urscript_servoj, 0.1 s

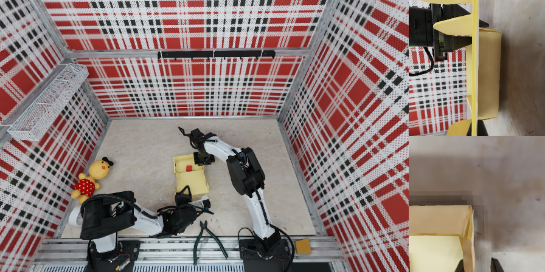R joints 33 127 100 -54 3 24, 391 -61 27, 15 5 -99, 14 -99 -3, 23. L joints -75 105 32 41 -64 58, 231 15 72, 96 -13 -24, -24 -1 -97, 2. Camera -120 -68 875, 64 0 -77, -1 -100 -1
servoj([0.5748, 2.2227, 1.7394, -0.9357, 0.0447, 0.4261]) # right
rq_move(193) # right
servoj([-1.3163, 1.8268, 0.5504, 0.7228, -1.1183, 1.0112]) # left
rq_move(249) # left

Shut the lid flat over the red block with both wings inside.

servoj([0.5752, 2.2187, 1.7411, -0.9423, 0.0455, 0.4266]) # right
rq_move(192) # right
servoj([-1.3129, 1.8153, 0.5581, 0.6881, -1.0917, 0.9958]) # left
rq_move(255) # left
